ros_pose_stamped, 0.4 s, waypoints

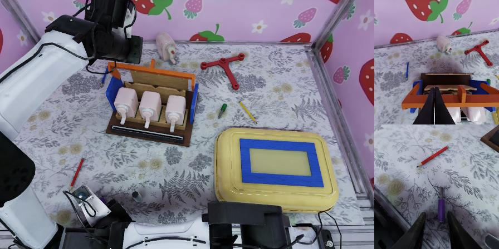R 93 208 23, 51 43 -75, 63 -78 -1, 38. L 486 132 219, 64 -12 -76, -19 -98 0, 0. Camera 0 -3 696, 47 -3 -88, -2 -100 3
right_pose: {position: {x: 0.0927, y: 0.2082, z: 0.0227}, orientation: {x: -0.882, y: -0.310, z: -0.332, w: 0.124}}
right_gripper: {position: 0.0385}
left_pose: {position: {x: 0.4861, y: 0.1325, z: 0.2190}, orientation: {x: 0.934, y: -0.090, z: 0.344, w: 0.033}}
left_gripper: {position: 0.0000}

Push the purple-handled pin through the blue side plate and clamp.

right_pose: {position: {x: 0.1021, y: 0.2071, z: 0.0155}, orientation: {x: -0.883, y: -0.301, z: -0.340, w: 0.117}}
right_gripper: {position: 0.0373}
